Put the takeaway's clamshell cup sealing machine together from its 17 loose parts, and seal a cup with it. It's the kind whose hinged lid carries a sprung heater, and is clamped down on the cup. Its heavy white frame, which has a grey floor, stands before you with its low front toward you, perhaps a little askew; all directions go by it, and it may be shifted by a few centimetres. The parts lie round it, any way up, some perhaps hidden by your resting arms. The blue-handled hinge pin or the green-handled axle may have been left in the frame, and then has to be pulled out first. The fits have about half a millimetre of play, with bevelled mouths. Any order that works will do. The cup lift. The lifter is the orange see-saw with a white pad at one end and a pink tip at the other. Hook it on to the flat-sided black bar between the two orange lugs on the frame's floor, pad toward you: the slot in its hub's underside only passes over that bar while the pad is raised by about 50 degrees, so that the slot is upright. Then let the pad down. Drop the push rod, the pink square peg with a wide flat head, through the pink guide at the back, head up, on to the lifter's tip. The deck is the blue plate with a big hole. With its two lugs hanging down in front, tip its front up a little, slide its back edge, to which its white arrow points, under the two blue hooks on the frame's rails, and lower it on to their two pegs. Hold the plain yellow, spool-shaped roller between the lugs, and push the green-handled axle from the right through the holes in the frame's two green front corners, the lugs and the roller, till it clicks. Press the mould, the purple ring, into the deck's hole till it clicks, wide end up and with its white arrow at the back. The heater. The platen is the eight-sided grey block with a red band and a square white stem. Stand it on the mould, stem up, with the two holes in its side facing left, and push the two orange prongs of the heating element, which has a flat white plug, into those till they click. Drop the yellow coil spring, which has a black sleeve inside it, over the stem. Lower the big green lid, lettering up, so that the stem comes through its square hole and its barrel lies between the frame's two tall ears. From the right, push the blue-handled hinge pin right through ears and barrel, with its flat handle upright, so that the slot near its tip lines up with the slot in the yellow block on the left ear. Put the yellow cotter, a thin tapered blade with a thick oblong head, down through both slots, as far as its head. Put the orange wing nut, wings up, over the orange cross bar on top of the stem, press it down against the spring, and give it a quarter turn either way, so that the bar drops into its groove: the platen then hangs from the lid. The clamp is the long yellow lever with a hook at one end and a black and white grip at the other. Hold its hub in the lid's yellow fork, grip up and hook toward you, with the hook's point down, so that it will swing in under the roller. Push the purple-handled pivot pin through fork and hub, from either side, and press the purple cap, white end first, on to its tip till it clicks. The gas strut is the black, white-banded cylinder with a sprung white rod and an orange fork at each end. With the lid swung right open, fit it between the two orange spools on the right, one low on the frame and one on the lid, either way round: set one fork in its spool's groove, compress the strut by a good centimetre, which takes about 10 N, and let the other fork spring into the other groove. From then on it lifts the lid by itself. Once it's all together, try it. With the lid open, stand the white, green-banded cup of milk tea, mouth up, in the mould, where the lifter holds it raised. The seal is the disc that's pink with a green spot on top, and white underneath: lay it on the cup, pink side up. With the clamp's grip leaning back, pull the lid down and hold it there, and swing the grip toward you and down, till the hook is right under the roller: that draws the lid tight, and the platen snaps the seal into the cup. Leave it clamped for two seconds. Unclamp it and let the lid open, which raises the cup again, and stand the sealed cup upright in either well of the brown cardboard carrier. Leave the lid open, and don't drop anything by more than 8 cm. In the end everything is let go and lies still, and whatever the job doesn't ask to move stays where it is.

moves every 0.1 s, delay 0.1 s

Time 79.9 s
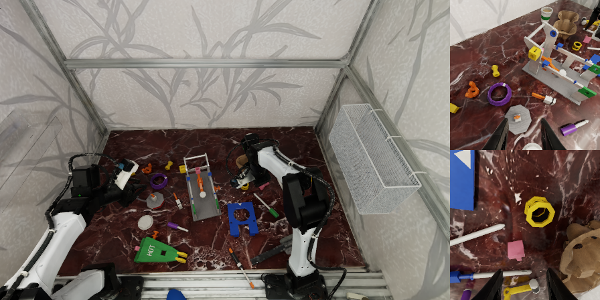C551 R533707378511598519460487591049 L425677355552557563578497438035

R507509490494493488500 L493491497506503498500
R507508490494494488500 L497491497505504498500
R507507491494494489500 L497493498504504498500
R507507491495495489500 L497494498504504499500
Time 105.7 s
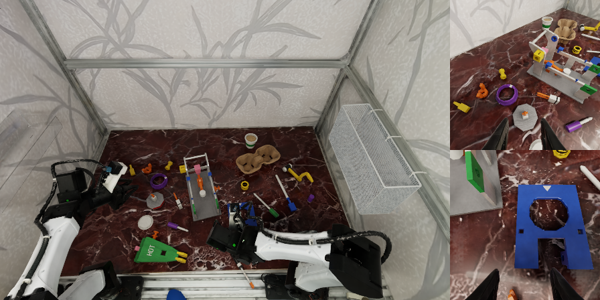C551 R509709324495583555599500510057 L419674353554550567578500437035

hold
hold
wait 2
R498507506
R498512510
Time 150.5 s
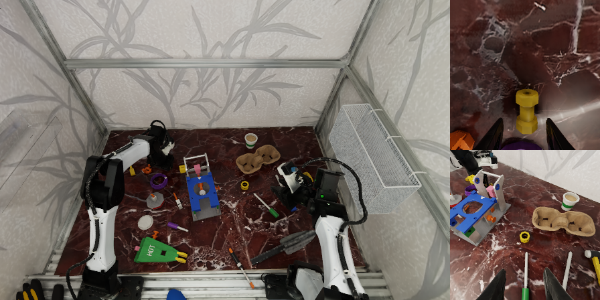C551 R543675355444550565576500565043 L430720402508597525595500470046

L501507499
L501506499
L501506499
L501504499
hold
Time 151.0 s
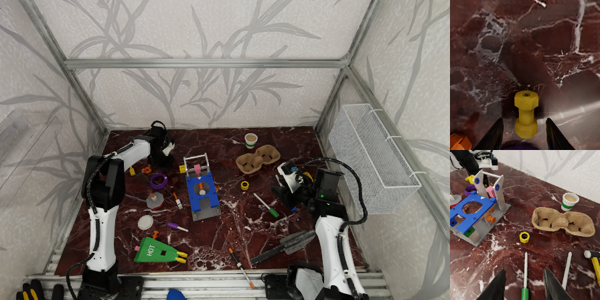C551 R543675355444550566576500565043 L430721402507597524595500470046

hold
hold
L500499500500500500460
L500499500500500500460
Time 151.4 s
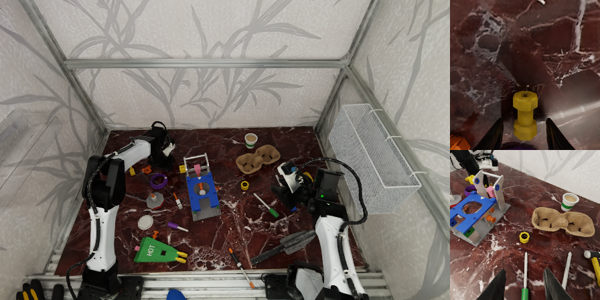C551 R543675355444550566576500565043 L430721402507597523595500470046

L500499500500500500475
L500499500500500500480
L500499500500500500480
L500499500500500500480
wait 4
L500490500
L500481500
L496470496501501500490
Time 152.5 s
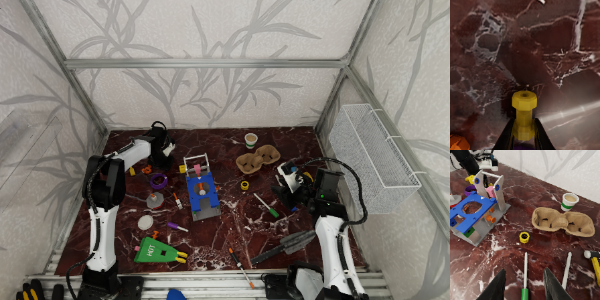C551 R543675355444550566576500565043 L430721401507597523595500470021

L491460492501503499490
L481462482502504499490
L474462475503505499490
L466469470503504499490
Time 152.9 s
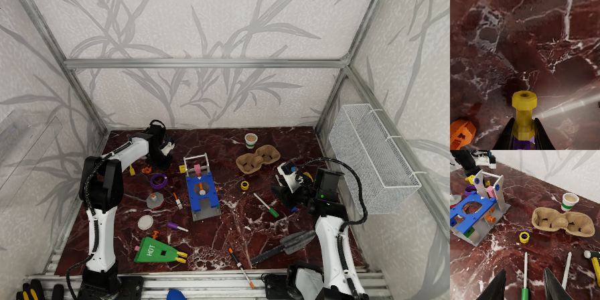C551 R543675355444550566576500565043 L429716398508598521594499466021

L463478471503504499490
L465485471504504499490
L467487473505504499490
L468487475506505499490
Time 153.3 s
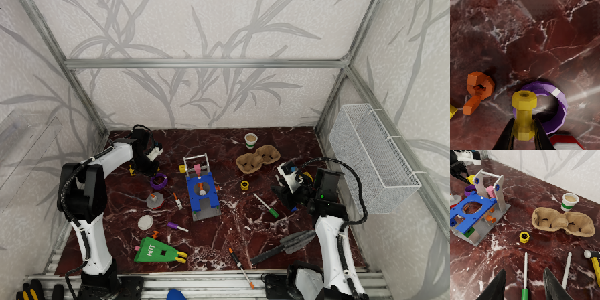C551 R543675355444550566576500565043 L418713386508598518593499464021

L468486477506505499490
L468488477506505499490
L469491476506505499490
L472493477505505499490
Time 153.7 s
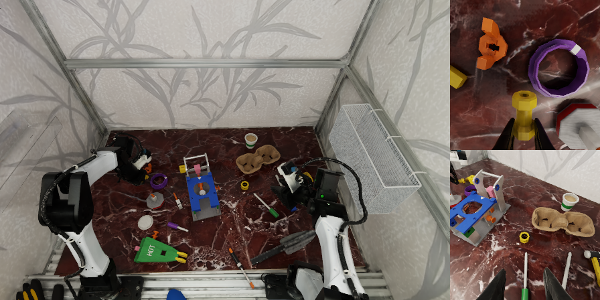C551 R543675355444550566576500565043 L407712376509598518592499461021

L476493481505505499490
L480493486505505499490
L487493491505504499490
L490496493505504499490
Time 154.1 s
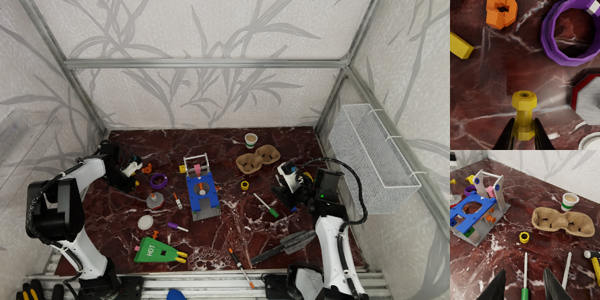C551 R543675355444550566576500565042 L400713369510598518590498457021

L493499495505503499490
L492500495505503499490
L493499496505502499490
L493497498505502499490
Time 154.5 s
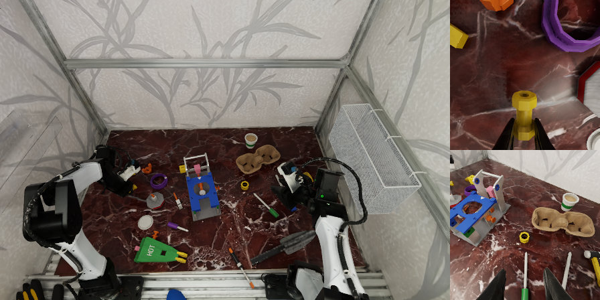C551 R543675355444550566576500565042 L398715366511598518589498454021

L494497499505501499490
L494497499505501499490
L494497498504501499490
L495495499504500499490
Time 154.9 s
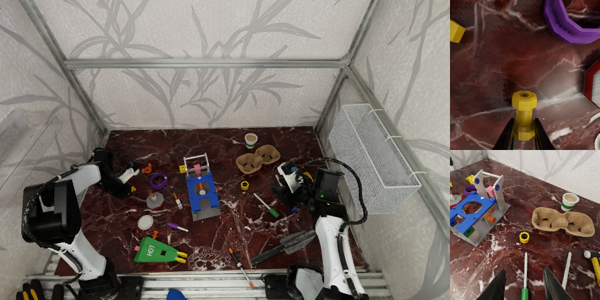C551 R543675355444550566576500565042 L396717365512598519588499453021

L497493501504500499490
L498493501504500499490
L498493500504499499490
L499493500503499499490
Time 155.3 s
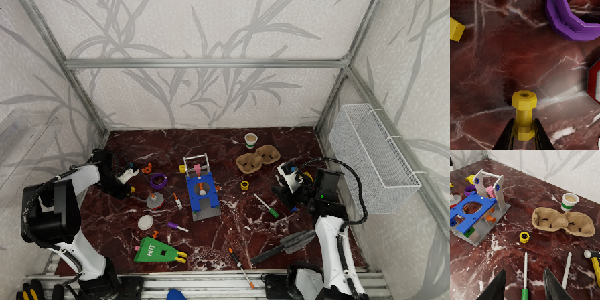C551 R543675355444550566576500565042 L396717364512597519588499452021

L498493500503499498490
L498493501503499499490
L499496500
hold
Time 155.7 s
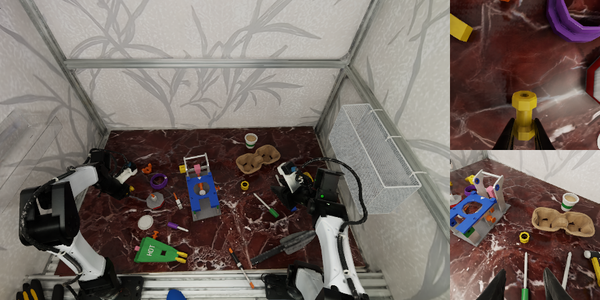C551 R543675355444550566576500565042 L395715365512597522588499453021

hold
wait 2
L500510501
L499518501501499500490
L499522501
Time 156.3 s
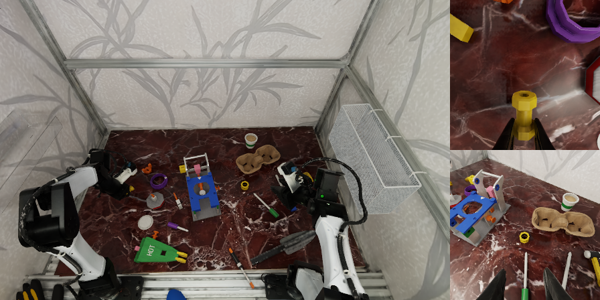C551 R543675355444550566576500565042 L395716365512597523588500453021

L499522502
L498517504
L499512503
L499509501
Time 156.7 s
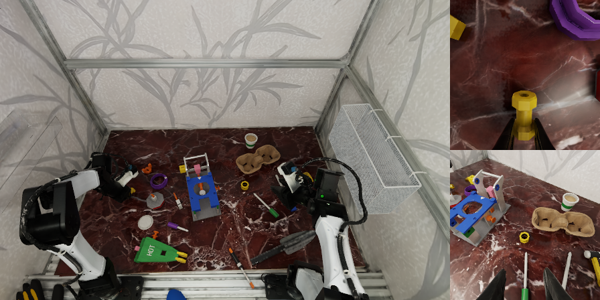C551 R543675355444550566576500565042 L395720365512596525588501453021

L499509500
L500509499497500499514
L500509498497500499512
L500507498497500499510
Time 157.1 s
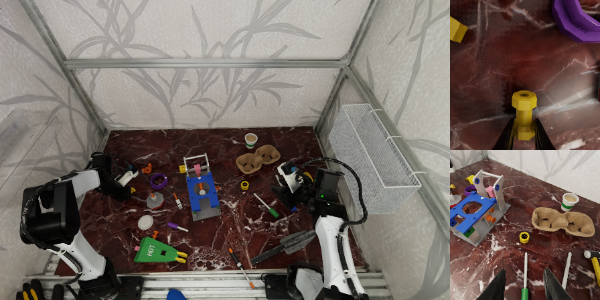C551 R543675355444550566576500565042 L395721365512596525588501453027

L499503499
L498492498
L497483497
L497475495
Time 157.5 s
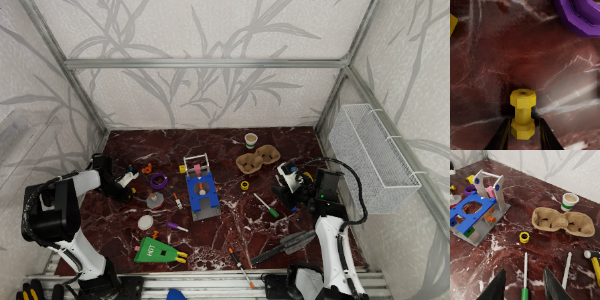C551 R543675355444550566576500565042 L395722364513597522588499453032

L497467497
L498459499500501503514
L499457500496501505514
L504463506490502508508
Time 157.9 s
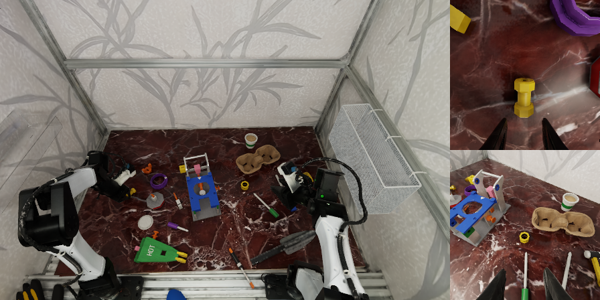C551 R543675355444550566576500565042 L394715364513597521589498454042

L507470508484502511500
L509487504483501510500
L505503493483499508500
L500510484484498507500
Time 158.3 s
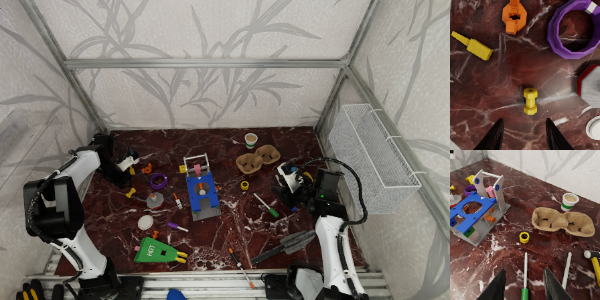C551 R543675355444550566576500565042 L396706371507599514587501450045

L498507489487498507500
L498504497491499507500
L500501498494500506500
L500499496495500505500
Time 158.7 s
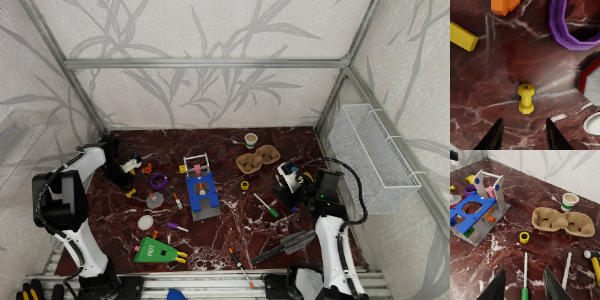C551 R543675355444550566576500565042 L396710369504600503587498452045

L499497496496500504500
L499496497497500504500
L499497498498500504500
L499497497498500504500
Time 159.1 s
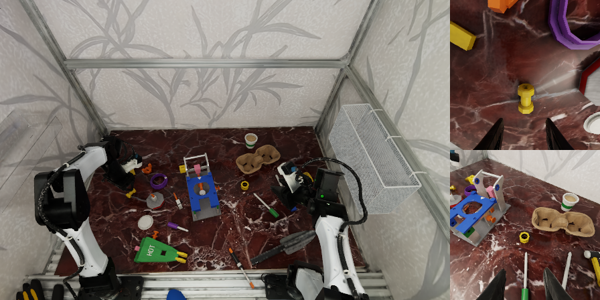C551 R543675355444550566576500565042 L396710369502600501587499452045

L500497498498500503500
L499498498
hold
hold
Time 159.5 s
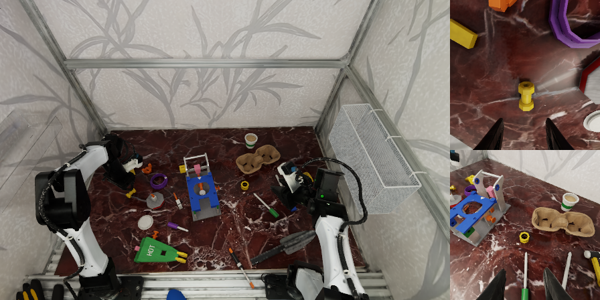C551 R543675355444550566576500565042 L396709369500600500587500452045

hold
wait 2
L501510501
L502517501
L502522500
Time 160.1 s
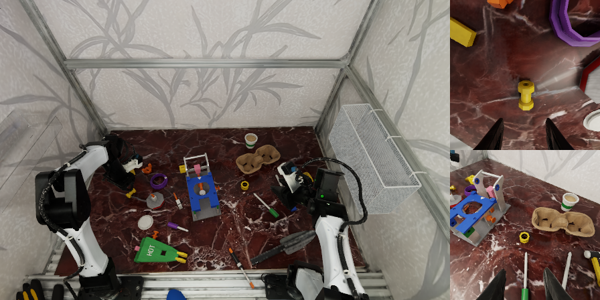C551 R543675355444550566576500565042 L396710368500600499588500452045

L502520499
L501517500
L501514501
L501514500
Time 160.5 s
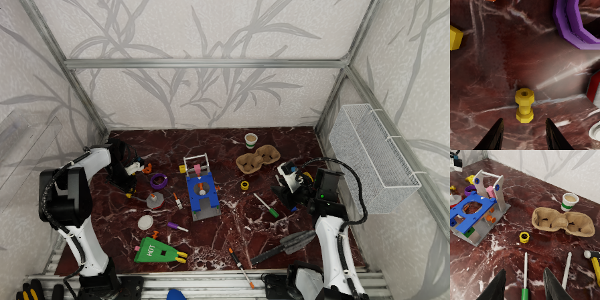C551 R543675355444550566576500565042 L396715368500600498588500452045

L501514500
L501514499
L501514499
L501514499
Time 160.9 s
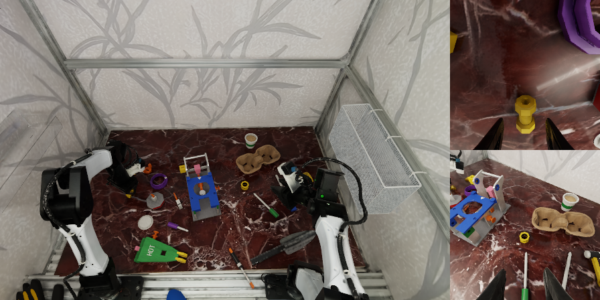C551 R543675355444550566576500565042 L396718369500600499588500452045

L501511499
L501508499
L501505498
L501505497
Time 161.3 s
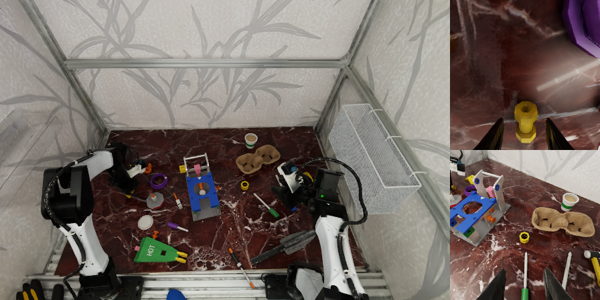C551 R543675355444550566576500565042 L396720369500600499588500452045

L501504497
hold
hold
hold
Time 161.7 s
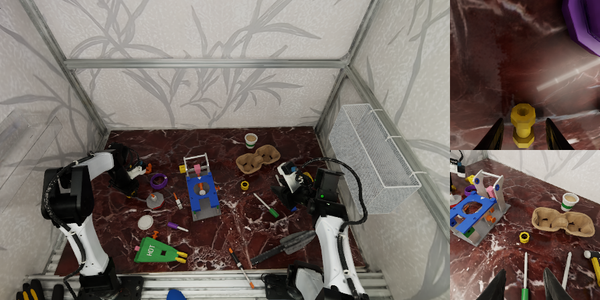C551 R543675355444550566576500565042 L397721368500600499588500452045

hold
hold
hold
hold
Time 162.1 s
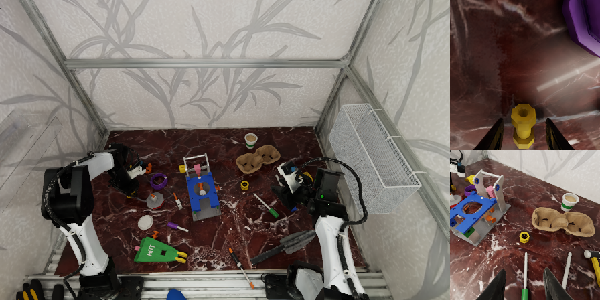C551 R543675355444550566576500565042 L397721368500600499588500452045

hold
hold
hold
hold
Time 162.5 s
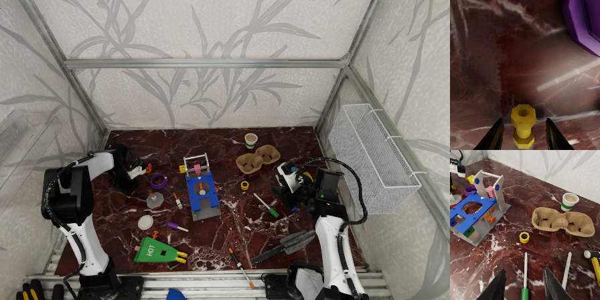C551 R543675355444550566576500565042 L397721368500600499588500452045

hold
hold
hold
hold
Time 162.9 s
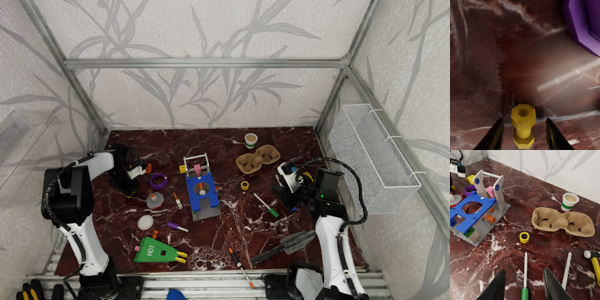C551 R543675355444550566576500565042 L397721368500600499588500452045

hold
hold
hold
L500499500500500500460
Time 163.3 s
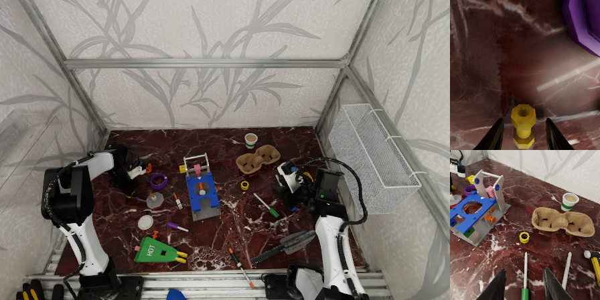C551 R543675355444550566576500565042 L397721368500600499588500452045

L500499500500500500460
L500499500500500500476
L500499500500500500481
L500499501500500500481
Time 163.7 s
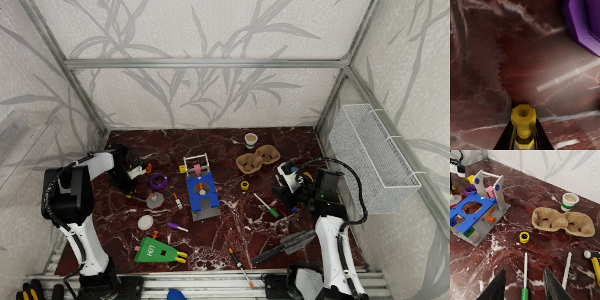C551 R543675355444550566576500565042 L397721368500600499588500452020

L500499501500500500481
hold
hold
L500499502
L500499501
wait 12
L500490501
L500481501
L502472500504503502490
L504466497507506505490
L513463491511510508490
